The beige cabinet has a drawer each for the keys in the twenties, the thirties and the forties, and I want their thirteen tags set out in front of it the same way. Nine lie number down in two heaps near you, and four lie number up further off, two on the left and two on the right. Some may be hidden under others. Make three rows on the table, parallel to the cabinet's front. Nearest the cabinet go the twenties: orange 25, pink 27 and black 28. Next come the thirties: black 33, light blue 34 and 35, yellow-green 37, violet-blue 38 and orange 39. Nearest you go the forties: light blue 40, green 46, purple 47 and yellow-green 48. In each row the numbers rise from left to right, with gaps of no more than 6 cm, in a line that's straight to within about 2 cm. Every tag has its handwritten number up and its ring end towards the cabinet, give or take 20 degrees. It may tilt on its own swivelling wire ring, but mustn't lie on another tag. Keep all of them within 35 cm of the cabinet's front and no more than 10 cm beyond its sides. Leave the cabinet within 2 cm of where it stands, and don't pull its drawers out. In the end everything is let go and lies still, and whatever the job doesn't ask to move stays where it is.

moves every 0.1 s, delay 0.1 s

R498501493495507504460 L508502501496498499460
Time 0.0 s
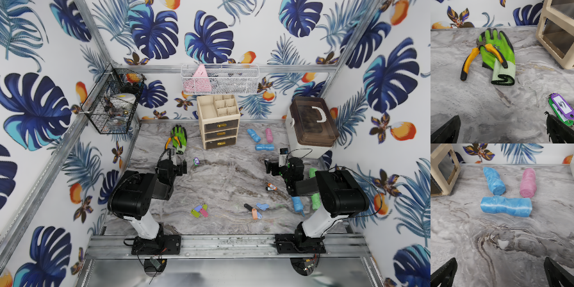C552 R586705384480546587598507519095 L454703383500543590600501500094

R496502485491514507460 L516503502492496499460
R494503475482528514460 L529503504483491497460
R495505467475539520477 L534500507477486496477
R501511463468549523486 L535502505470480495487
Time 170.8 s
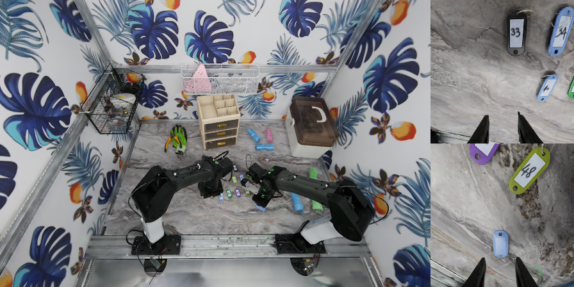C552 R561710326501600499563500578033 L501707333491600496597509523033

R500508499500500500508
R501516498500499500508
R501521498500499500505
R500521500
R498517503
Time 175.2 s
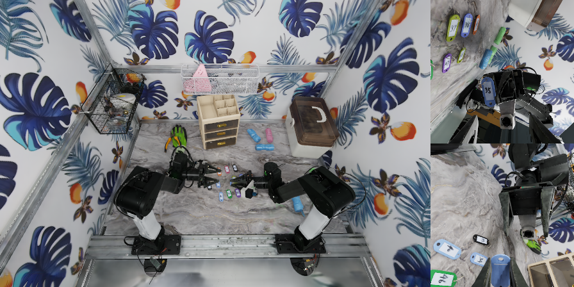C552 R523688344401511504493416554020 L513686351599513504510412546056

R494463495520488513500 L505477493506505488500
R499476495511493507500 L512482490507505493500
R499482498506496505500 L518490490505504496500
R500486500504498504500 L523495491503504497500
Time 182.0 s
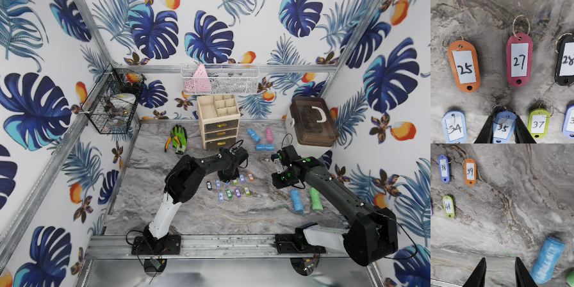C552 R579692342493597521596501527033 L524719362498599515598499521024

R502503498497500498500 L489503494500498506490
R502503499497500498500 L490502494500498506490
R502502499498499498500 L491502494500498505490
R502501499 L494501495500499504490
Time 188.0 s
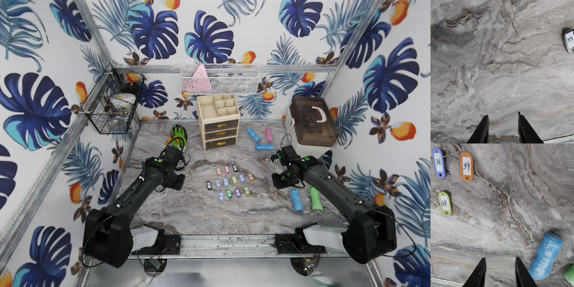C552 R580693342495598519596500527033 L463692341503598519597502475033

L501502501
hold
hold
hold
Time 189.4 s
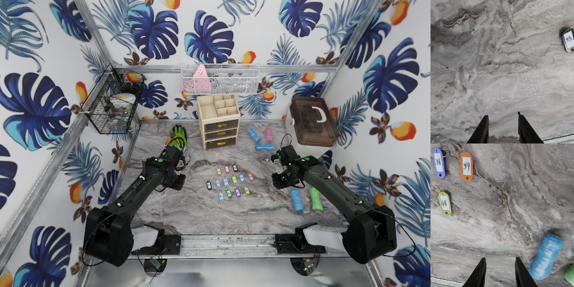C552 R580693342495598519596500527033 L463693341503598519597502475033

hold
hold
hold
hold
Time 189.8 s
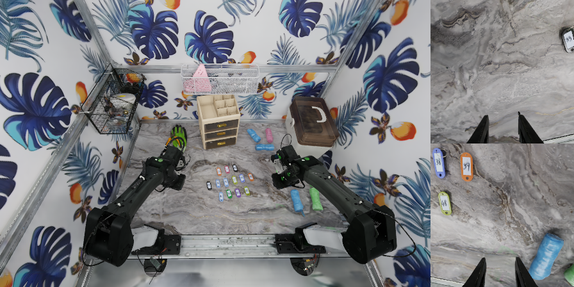C552 R580693342495598519596500527033 L463693341503598519597502475033

done
